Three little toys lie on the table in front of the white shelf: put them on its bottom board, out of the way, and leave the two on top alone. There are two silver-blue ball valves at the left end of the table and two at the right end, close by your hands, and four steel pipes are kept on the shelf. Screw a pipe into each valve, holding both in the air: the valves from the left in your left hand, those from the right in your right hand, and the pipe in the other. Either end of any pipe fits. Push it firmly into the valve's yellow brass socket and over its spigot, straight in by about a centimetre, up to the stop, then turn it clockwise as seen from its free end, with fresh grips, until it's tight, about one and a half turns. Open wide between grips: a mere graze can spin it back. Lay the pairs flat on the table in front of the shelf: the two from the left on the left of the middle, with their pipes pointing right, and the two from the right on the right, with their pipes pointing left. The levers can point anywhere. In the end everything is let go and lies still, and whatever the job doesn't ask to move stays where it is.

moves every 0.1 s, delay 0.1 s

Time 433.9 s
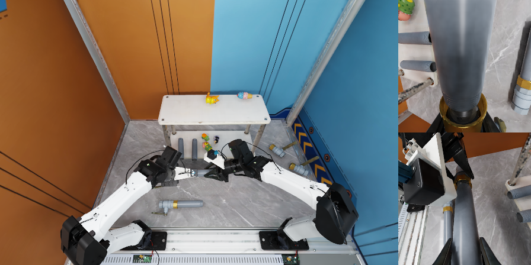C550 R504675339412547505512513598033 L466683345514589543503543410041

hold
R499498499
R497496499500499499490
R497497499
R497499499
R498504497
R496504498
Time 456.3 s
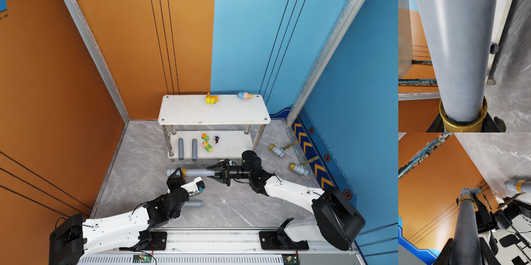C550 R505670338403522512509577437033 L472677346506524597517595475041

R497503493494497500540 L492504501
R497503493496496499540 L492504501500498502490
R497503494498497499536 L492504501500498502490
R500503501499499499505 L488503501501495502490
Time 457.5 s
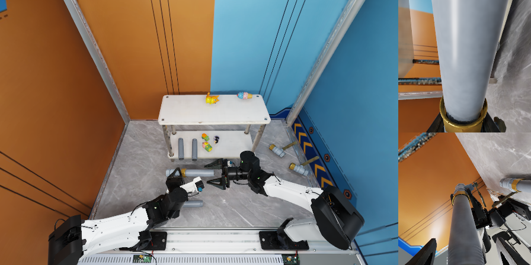C550 R504671335403522508517589458074 L470677346505523597516596476041

R500500502580485496500 L500503500
R501500502583485496500 L501503500
R501499502584485496500 L501502500
R501498502585484496500 L501502500
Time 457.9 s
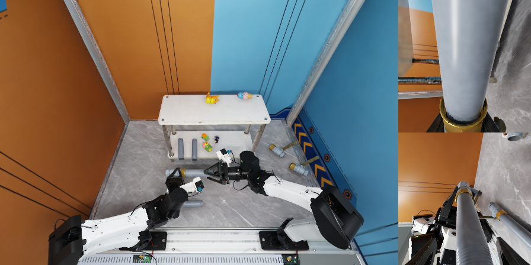C550 R504673335402520508521592533074 L470677346505523597516596476041

R501498502586484496500
R501498502586484496500
R500499501585484496500
R500498501585484496500
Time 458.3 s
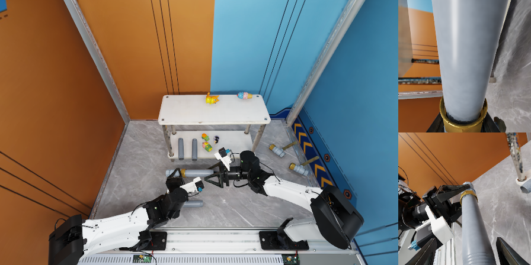C550 R504674336402518507513538592074 L470678346505524597516596476041

R500498501585484496500
R500498501585484496500
R500498501585484496500
R500498501585484496500
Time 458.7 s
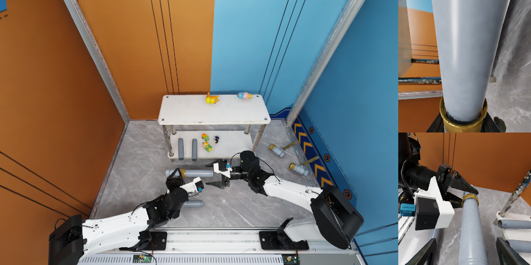C550 R504674337402517504497460591074 L470678346505524597515596476041

R500498501585484496500
R500498501585484496500
R500498501584484496500
R500498501584484496500
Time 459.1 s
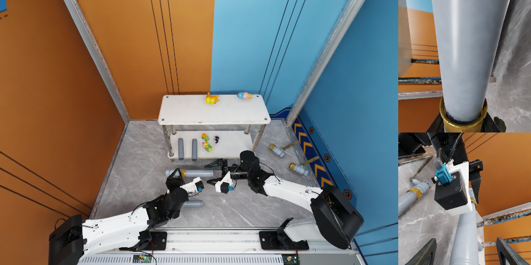C550 R504673338402519502483407532074 L470678346505524597515596475041

R500498501561489497500
R500498500538493498500
R501499500520497499460
R501499501510499500460
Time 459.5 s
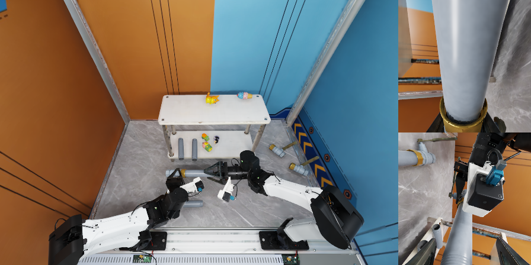C550 R504672339402520502480404483055 L470678346505524597515596475041

R501499501505500500473
R500498500503500501492
R500497500502500501495
R500497500501501501495
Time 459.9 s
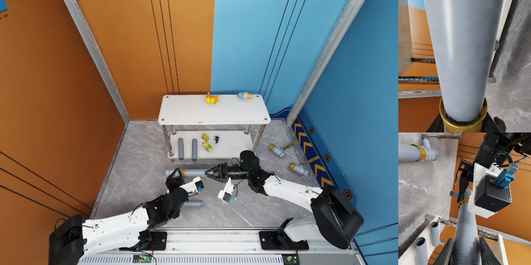C550 R504673339402521502479404480033 L470678346505524597517596476041

R500497500501501501495
R500497500501501501505
R501497500
R500498501
R500498501
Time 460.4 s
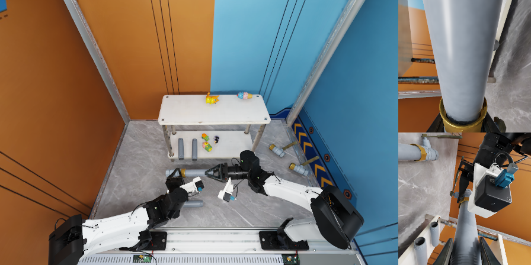C550 R504673339402521503479404480033 L470678346505524597517596476041

R500497500
R500497500
R500497500
R500497500
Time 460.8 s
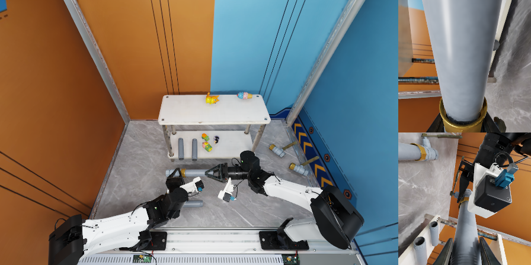C550 R505672339402520503479404480033 L470677346505523597516596476041

R500498500
R500498500
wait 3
R500498500478504502500 L502501499499501499490
R500498500455508503500 L505500499499502499490
R500499500436512504500 L507500499499503498490
R500500501426514505500 L508499499500503498490
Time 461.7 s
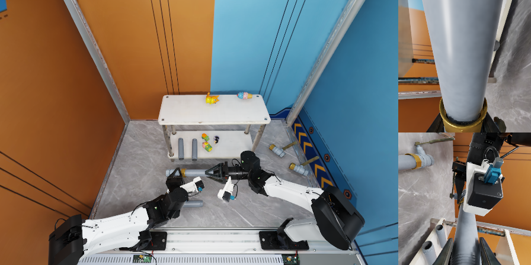C550 R505672339402519503481402511033 L471677346505524597516596476041

R500501501421515505500 L507499499500503498490
R500502501418516505500 L507499499500502498490
R500503501416516504500 L507498499500502498490
R500504501415516504500 L506498499500502498490
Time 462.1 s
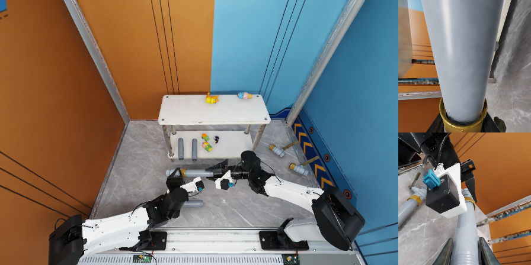C550 R505672338401516505493436576033 L471678346505524597516596475041

R500504501415515504500 L506498499500502498490
R500505500414515504500 L506497500500502497490
R500506500414515504500 L505497500500502497490
R500506499413515504500 L505497500
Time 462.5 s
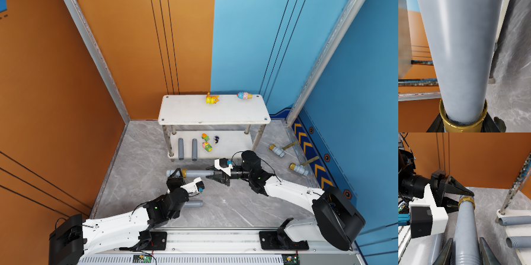C550 R505672338402515509510509599033 L471678346506524597515596475041

R499506498413514504500 L504497500
R499506497413514505500 L503496500
R499507496413513505500 L503497500
R498507495414513505500 L503497500
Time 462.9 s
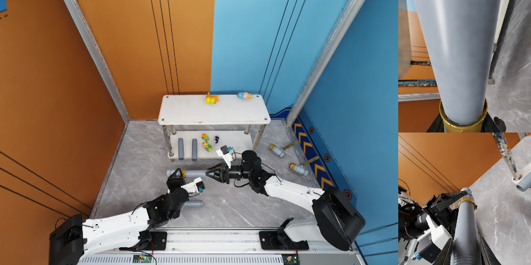C550 R505671338402517513521578559033 L472678346507524597516595475041

R498507494414512505500 L503498500
R498507493414512506500 L502498500
R498506492414511506500 L499500500500500500490
R497506492414511506500 L497501500500499500490
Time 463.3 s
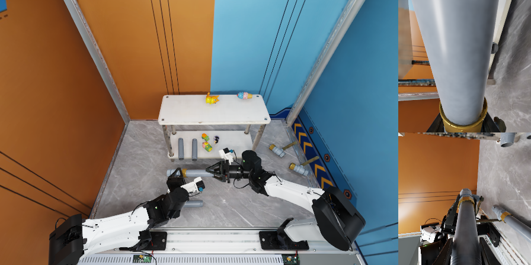C550 R505670338403520514517597482033 L472677346506524597517595475041

R497505492437506504500 L494502501500498501490
R497504491458502503500 L492503501500497501490
R496503491476499502500 L492503501
R496502491484497501500 L493503500
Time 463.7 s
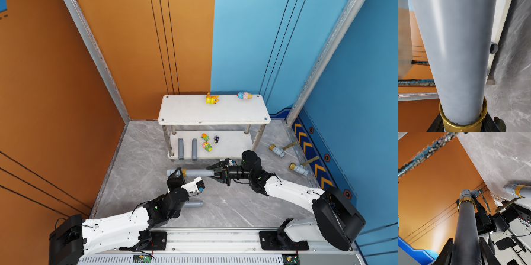C550 R505671339403522514510581442033 L472677346507524597517595475041

R496502491487497501540 L493503500
R496502491488496501540 L493503500
R498503494493497500525 L492503501501497502490
R500506499497498498500 L490501501502496501490
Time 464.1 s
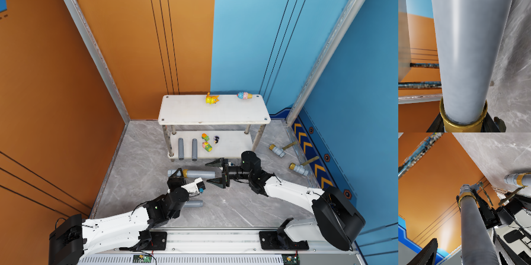C550 R504669336403520509510574434073 L473678346509526596515595473041

R500506501 L489500502502495500490
R501507502 L490500501502496500490
R501508502 L491500501502496500490
R501508502 L492500501501496499490
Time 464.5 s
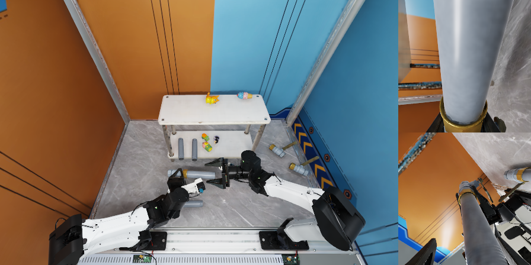C550 R504669336402521507511573432074 L472678346508525596514595474041

R501506502 L494499501501496499490
R501503502 L497498501
hold
hold
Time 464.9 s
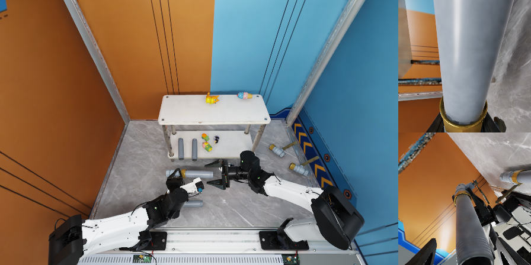C550 R504671336403523507512573433074 L470678346505524597514596475041

hold
hold
hold
hold
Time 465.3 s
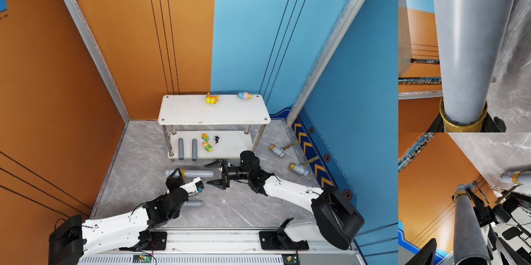C550 R504671336403523507512573433074 L470678346505524597516596475041

R507498501501501501500
R514497500503500500500
R527495499506499500500 L499504502496501501490
R537493494509497499500 L498508504492501502490
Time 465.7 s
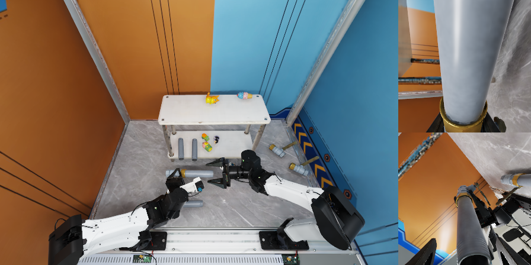C550 R507670338403523510511575435074 L470678346505524597516596475041

R543498491511494495500 L496517508484502504490
R544507488512491491500 L497522510478504505490
R543517489511488486500 L499528509473505505490
R542517490512485483500 L500533506470507506490
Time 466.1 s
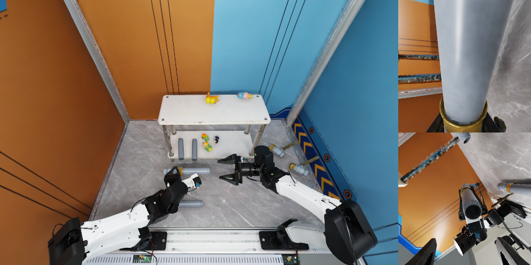C550 R521669341405528512517582446074 L466682351500538593516591463041

R541517489513484482484 L502537503468509506490
R542523486511483481484 L501538500467509506490
R543528481509483480491 L501537498467509505490
R543526481509484480500 L502535497467509505490
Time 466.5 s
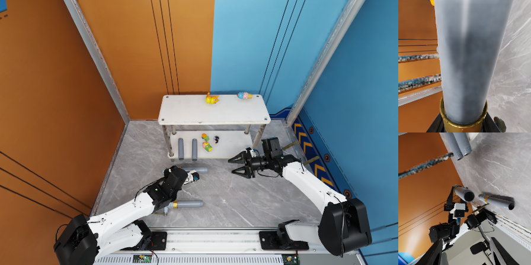C550 R535672345411544509538585463059 L463691354498562578511578438041

R543523483510484480500 L501533494467510504490
R543521486511485480500 L501533492467510504490
R543521489511485480500 L499533488467510504490
R543520490511486480500 L499533486466510504490
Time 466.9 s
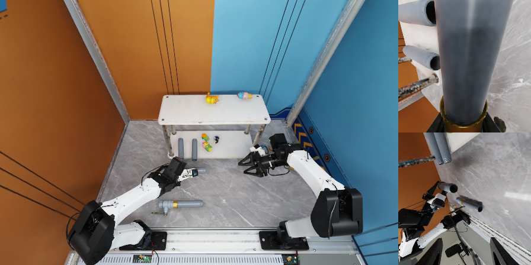C550 R549678346420560508558579481059 L462699358496580559509559420041

R542519492510486480500 L498533482465510504490
R542518495510486481500 L497531479464510504490
R542518498509486481500 L495530476462510504490
R542517501509487481500 L494529472461510504490
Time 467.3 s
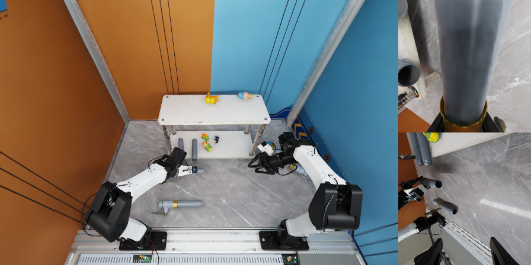C550 R562683348433573511574568499059 L460707361494592539505539408041

R541516503508487481500 L493533466461509503490
R540515505508487482500 L493538460462508503490
R538515508507487482500 L494536455467508502490
R537515511506487482500 L496532453472507501490
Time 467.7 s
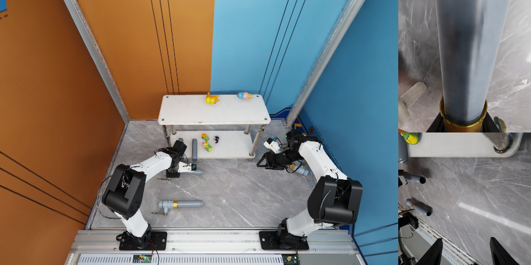C550 R576687353447583514584552515059 L458716363490597520503520402041

R536514515506487483500 L498520456477507499490
R536513518506487483500 L498513458479506499490
R535513521506488483500 L497512458479505499490
R533513522505488483500 L496512457479505500490
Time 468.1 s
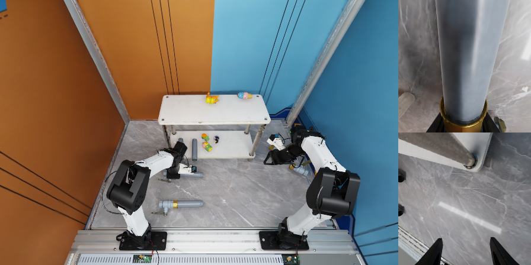C550 R587690361460590516589534529059 L459718363491598518501518402041

R531513524505488484500 L496512457479505500490
R531512526504489485500 L496512457479505500490
R530512527504489485500 L496511458480504500490
R530512528504490485500 L494509460481503501490
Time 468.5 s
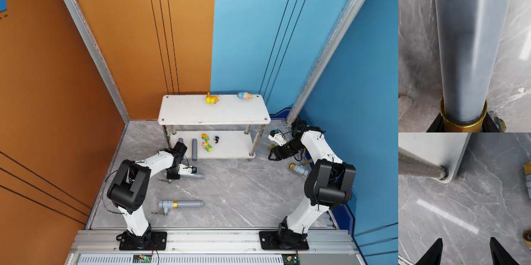C550 R597693372473594520589517542059 L459719361493599514499514401041

R529512527503490485500 L493505465484502502522
R529512528503491486500 L493502471487501502522
R527512527503491487500 L493493476490500503520
R525511525502492488500 L493485478491500503500
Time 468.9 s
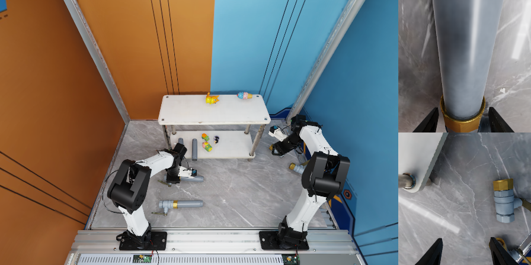C550 R605696383485596524586501551059 L460720357495599509497509400061

R521510520501493489500 L494472479491500504500
R518509516501495491500 L495466478491500504500
R513508509499496494500 L494470476490500504500
R511509507499497495500 L491477472489500505500
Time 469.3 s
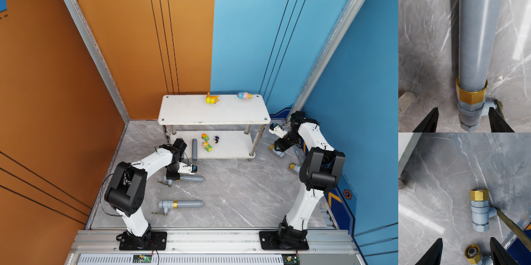C550 R611698390493596527581490557059 L461710360497599512498512401061

R510510507499498496500 L491482469488499505500
R507510503498499497500 L491489471488499505500
R506511502 L492494473489499505500
R506511503498499498500 L492498475490499505500
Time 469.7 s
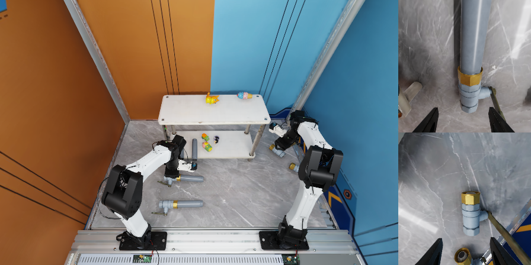C550 R613699394496596528579486559059 L461705358496599510498510401061

R505511503 L493500476490499505500
R505512502 L493500477491500504500
R503512501498500499500 L493500478491499504500
R503513500 L494501481492499504500
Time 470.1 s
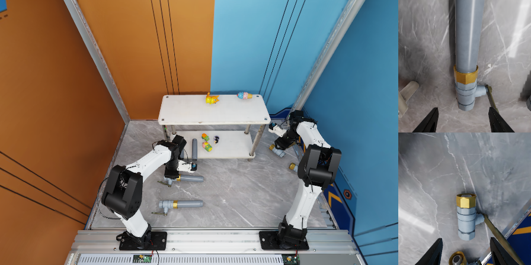C550 R614701396498596529578484561059 L460705356495600507497507400061

R502513499 L494501484493499503500
R501516498 L495501488495500503500
R500515496497501501500 L496500493497500502500
R499513494496501501500 L498500497
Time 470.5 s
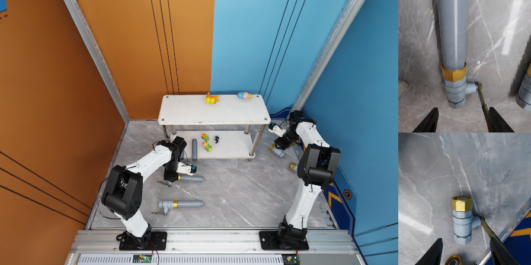C550 R615702398499595530578482561059 L459705352492600501498501400061

R499512492496501501500
R498512491495501502500
R498512491495501502500
R498512490495501502500
R498511491495501502500
